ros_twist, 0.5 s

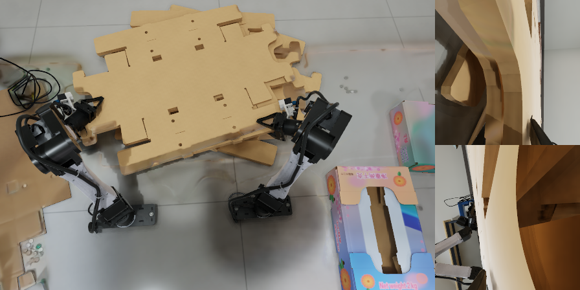R 283 -253 78, 35 85 -38, -15 -35 -92, 38. L 405 322 64, 79 -53 -30, 17 -29 94, 35. Camera -146 -32 1007, 36 -6 -93, -7 -100 4

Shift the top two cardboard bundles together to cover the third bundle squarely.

right_twist: {linear: {x: -0.006, y: -0.011, z: -0.013}, angular: {x: -0.08, y: 0.07, z: 0.01}}
right_gripper: {position: 0.028}
left_twist: {linear: {x: 0.008, y: 0.025, z: -0.001}, angular: {x: 0.06, y: 0.02, z: 0.08}}
left_gripper: {position: 0.024}
